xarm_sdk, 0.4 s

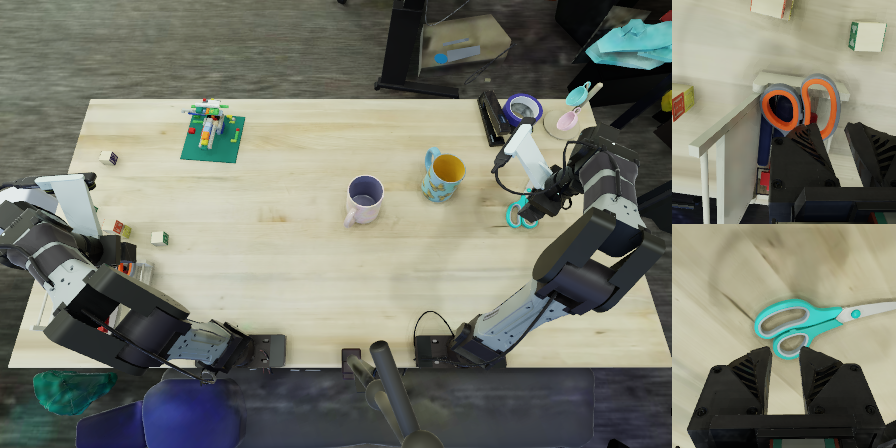R 335 -443 68, 11 -1 -99, 80 -59 10, 26. L 193 518 108, 17 9 -98, 12 -99 -7, 24. Camera -14 35 863, 36 0 -93, 0 -100 0
right.set_servo_cartesian([335.2, -443.2, 68.2, 174.4, -3.5, 53.9])
right.set_gripper_position(235)
left.set_servo_cartesian([192.8, 518.1, 108.2, -176.1, -10.5, 6.1])
left.set_gripper_position(220)

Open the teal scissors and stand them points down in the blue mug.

right.set_servo_cartesian([326.6, -467.2, 44.6, 174.8, -2.8, 65.5])
right.set_gripper_position(237)
left.set_servo_cartesian([192.8, 518.0, 108.2, -176.2, -10.5, 6.2])
left.set_gripper_position(211)
